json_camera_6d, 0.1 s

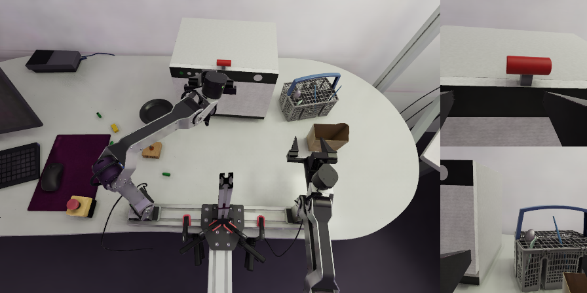R 318 -24 826, 6 -86 50, 100 4 -5, 89. L -25 -242 788, 6 -69 72, 100 6 -3, 76. Camera 920, 1 -48 -88
{"right": {"position": [0.318, -0.024, 0.826], "rotation": [-0.025, -0.504, -0.863, 0.998, 0.035, -0.050], "gripper": 0.089}, "left": {"position": [-0.025, -0.242, 0.788], "rotation": [0.026, -0.723, -0.690, 0.998, 0.062, -0.027], "gripper": 0.076}}

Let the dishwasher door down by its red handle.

{"right": {"position": [0.318, -0.024, 0.826], "rotation": [-0.025, -0.504, -0.863, 0.998, 0.035, -0.050], "gripper": 0.089}, "left": {"position": [-0.006, -0.254, 0.784], "rotation": [0.028, -0.733, -0.679, 0.997, 0.068, -0.032], "gripper": 0.076}}
